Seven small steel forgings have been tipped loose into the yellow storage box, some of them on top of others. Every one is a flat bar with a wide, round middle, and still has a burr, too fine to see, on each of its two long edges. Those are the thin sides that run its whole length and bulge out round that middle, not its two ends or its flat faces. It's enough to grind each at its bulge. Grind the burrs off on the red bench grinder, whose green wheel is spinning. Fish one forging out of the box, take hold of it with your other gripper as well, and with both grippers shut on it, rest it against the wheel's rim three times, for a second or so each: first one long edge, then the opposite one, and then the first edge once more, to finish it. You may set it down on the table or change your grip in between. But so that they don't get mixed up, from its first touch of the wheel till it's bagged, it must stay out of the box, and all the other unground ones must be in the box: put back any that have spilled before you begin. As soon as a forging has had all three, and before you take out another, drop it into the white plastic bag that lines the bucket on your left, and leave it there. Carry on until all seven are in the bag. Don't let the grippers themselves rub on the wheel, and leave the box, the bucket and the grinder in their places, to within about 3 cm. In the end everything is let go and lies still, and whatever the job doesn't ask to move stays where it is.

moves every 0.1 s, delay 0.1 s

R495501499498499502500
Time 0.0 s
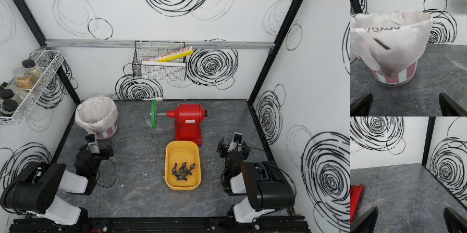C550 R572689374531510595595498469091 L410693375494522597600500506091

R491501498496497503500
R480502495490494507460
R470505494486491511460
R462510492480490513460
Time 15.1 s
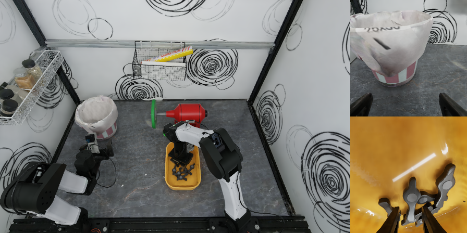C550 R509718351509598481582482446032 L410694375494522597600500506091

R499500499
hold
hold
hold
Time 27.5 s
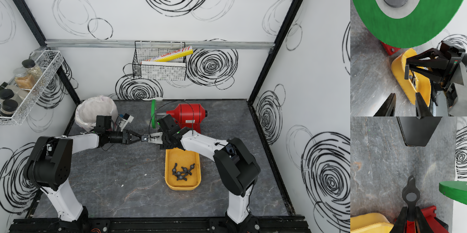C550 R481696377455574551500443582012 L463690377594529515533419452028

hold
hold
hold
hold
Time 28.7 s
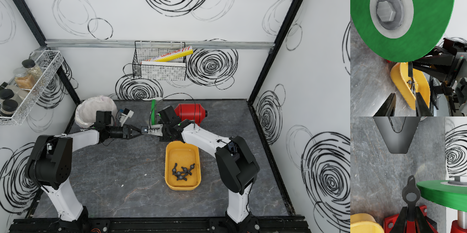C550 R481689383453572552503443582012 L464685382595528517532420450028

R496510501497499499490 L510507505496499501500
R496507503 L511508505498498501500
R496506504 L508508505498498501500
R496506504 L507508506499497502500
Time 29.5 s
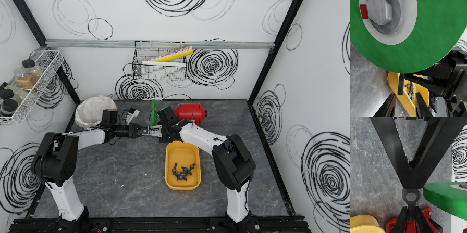C550 R480692383454574549502446584012 L470686383595528515532418452028

L504507506
L502507505
L501506504
L499505504
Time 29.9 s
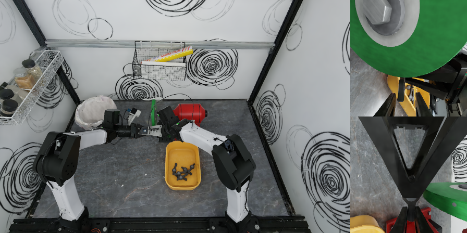C550 R480692383454574549502446584012 L472687383595528516532418452028

L499505504
L499505503
L499505503
L499505503
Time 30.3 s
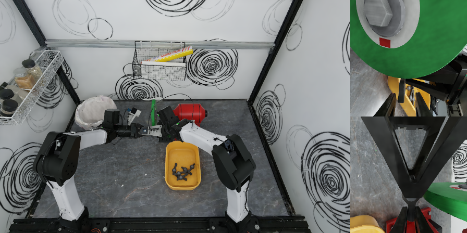C550 R480692383454574549502446584012 L472687384594528517533419452028

L499505502
L499503501
hold
hold
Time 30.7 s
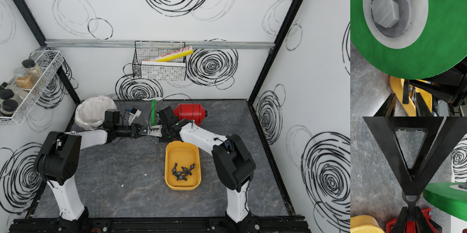C550 R480692383454574549502446584012 L472688385594529518534419453028

hold
hold
hold
hold
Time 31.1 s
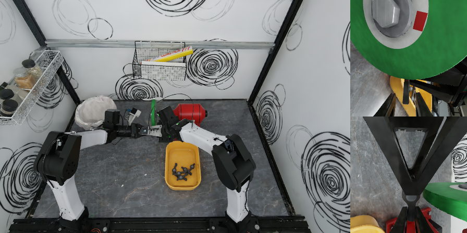C550 R480692383454574549502446584012 L472688385594529518534419453028

hold
hold
hold
hold
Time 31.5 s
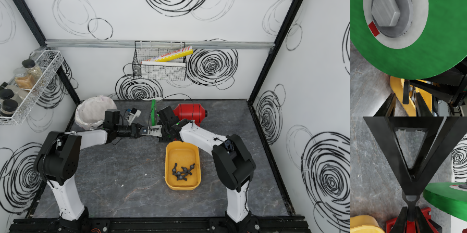C550 R480692383454574549502446584012 L472688385594529518534419453028

hold
hold
hold
hold
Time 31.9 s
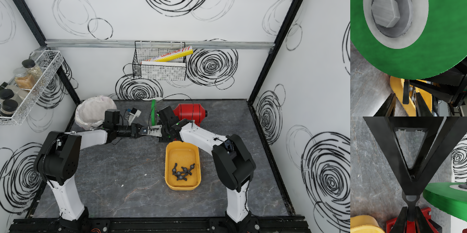C550 R480692383454574549502446584012 L472688385594529518534419453028

hold
hold
hold
hold
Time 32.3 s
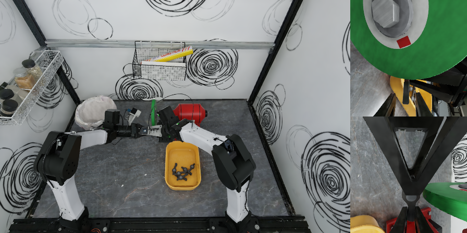C550 R480692383454574549502446584012 L472688385594529518534419453028

hold
hold
hold
hold
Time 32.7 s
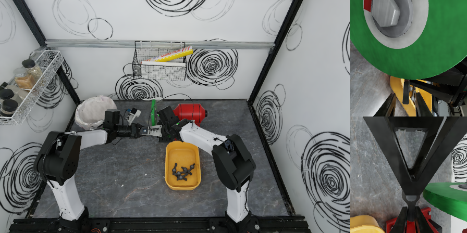C550 R480692383454574549502446584012 L472688385594529518534419453028

hold
hold
hold
hold
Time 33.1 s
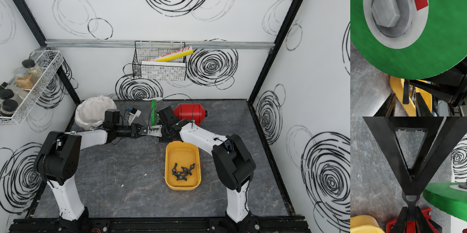C550 R480692383454574549502446584012 L472688385594529518534419453028

hold
hold
hold
hold
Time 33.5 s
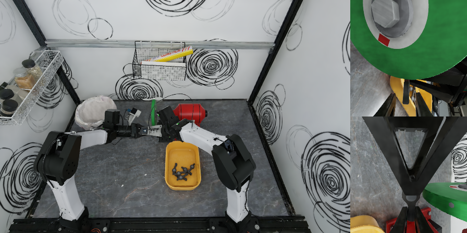C550 R480691383454574549502446584012 L472688385594529518534419453028

hold
hold
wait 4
L500500499500501500472
L500500499500501500472
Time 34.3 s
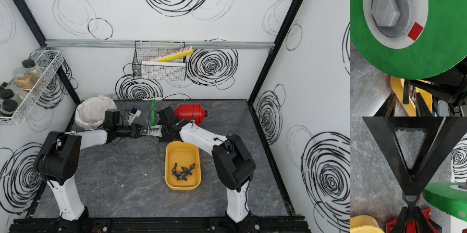C550 R480691383454574549502446584012 L472688385594529518534419453018

L500500499499500500490
L500500499499500500492
L501500499499500500492
L500500500499500500492
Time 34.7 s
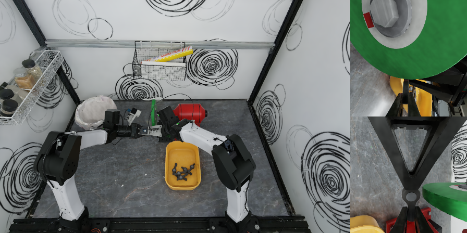C550 R480692383454574549502446584012 L472688384594529517534419452008

R500499501
R500499502 L499500501
R499498504 L499499503
R498497506 L499497506
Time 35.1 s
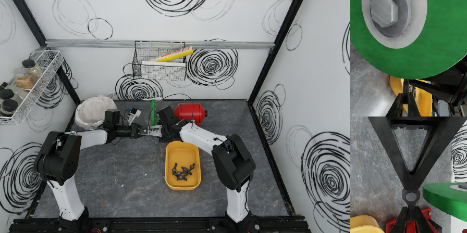C550 R480692383454574549502446584012 L472688384594529517534419452008

R498496508 L499496507
R498496508 L500497507
R500499506 L501499506
R500500505 L502500504
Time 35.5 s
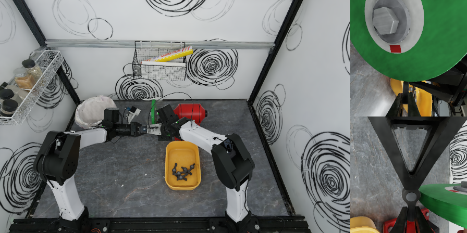C550 R479690384453574549502445584012 L471687386594530518535419452008

R501500504 L501501504
R500500503 L501500504
R501500503 L501500503
R501500503 L502500503
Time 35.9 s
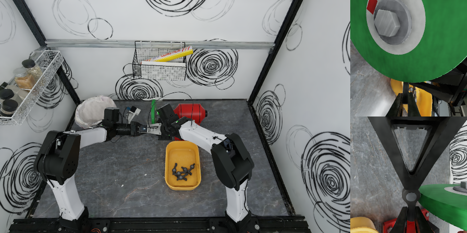C550 R479690385453574549502446584012 L471687386594530518535419452008

R501500503 L502500503
R500500503 L501500503
R500499502 L500499503
R500497502 L500498502
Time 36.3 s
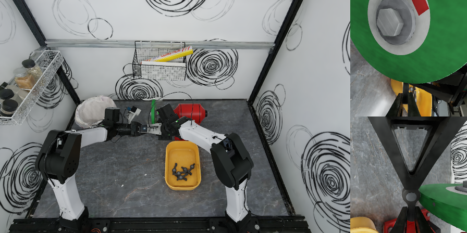C550 R480691385453574548502447585012 L471688387594530517534419453008

R500497502 L501497502
R499497502 L501497501
R499497502 L500498502
R499497502 L500498502
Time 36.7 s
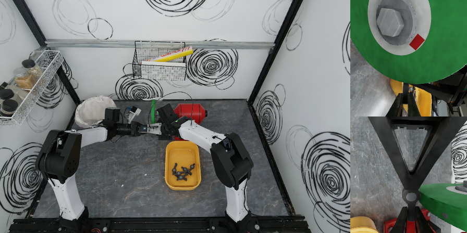C550 R480691385454575548502447585012 L471688387594530517534418453008

R499497501 L500498502
R499498501 L500498501
R499498501 L500498502
R499498501 L500498502
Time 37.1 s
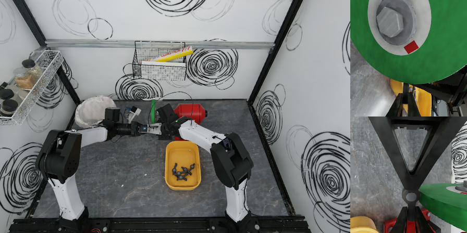C550 R480691385454575548502447585012 L471688387594530517534418454008

R499498502 L500498501
R499497502 L500498501
R499498501 L500498501
R499498501 L500498501
R499498501 L500498501
R499498501 L500498501
R499498501 L500498501
R499498501 L500498501
R499498502 L500498501
R499498502 L500498501
R499498501 L500498501
R499499497 L500499497
R500499493501499500490 L500500492501499499492
R501491484505499500490 L500492482506498499492
R503482474509499500490 L500484471510498499492
R504462473515500501490 L501465470515499499492
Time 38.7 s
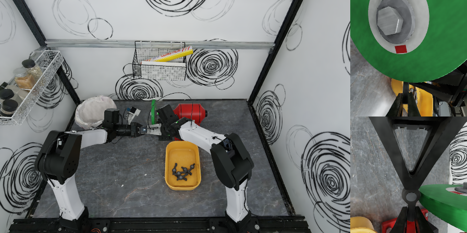C550 R479690384453573550499443582012 L471687385594528520534420451008

R505449480519501501490 L502452477520500500492
R504443497522502501490 L501446493522501501492
R502445507522501502490 L499449503522501502492
R501451521522501502490 L499454518522501502492
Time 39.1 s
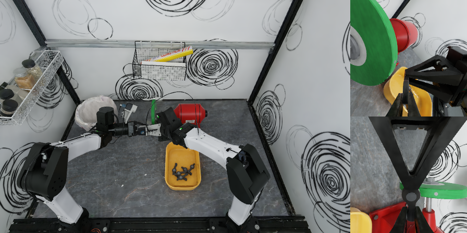C550 R480675380453561564498427568012 L472672381594521526534432435008

R500453530522501502490 L498457527522501503492
R498462535520500502490 L499466532521501503492
R497475537518500502490 L500479535518501503492
R495490534513499502490 L498494533513501503492
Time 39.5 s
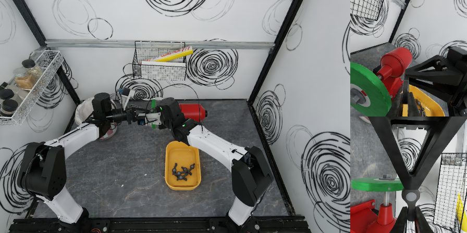C550 R481657390454539580498410543012 L472653389594513531533454418008

R494502532510499502490 L498507531511501502492
R494507528509498501490 L498511527509500502492
R495510523507498501490 L499513523507500502492
R495510519505498501490 L499513519506500502492
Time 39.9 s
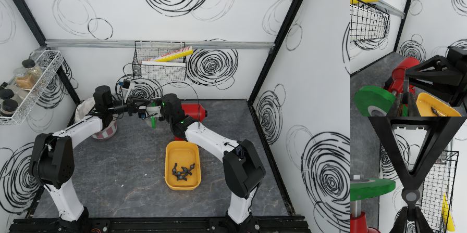C550 R480653402454524586499404526012 L472650401594507533533470411008

R496510515504498501490 L500513515504501502492
R496510510 L500513510502501502492
R496513507499498501490 L500516507
R496516506498498501490 L500518505499500503492
